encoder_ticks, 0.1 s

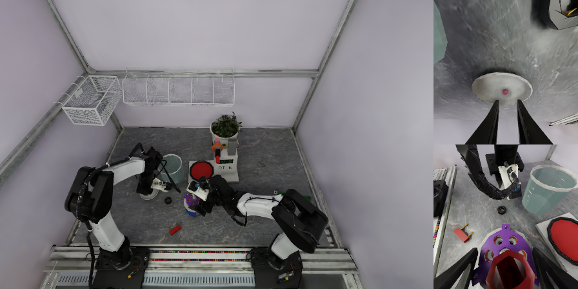R joints 49 88 36 14 -20 -14, 219 31 95, 24 80 -55, 96 -29 0, 85. L joints -14 102 61 -53 -15 75, 286 278 36, 0 27 -96, -100 1 0, 26. Camera -132 -64 886, 64 0 -77, 0 -100 0
2604,3052,2458,2212,1815,1885,85,1889,3211,2747,1444,1873,2903,26

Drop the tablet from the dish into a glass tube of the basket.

2604,3052,2458,2212,1815,1885,84,1890,3224,2741,1468,1874,2902,25
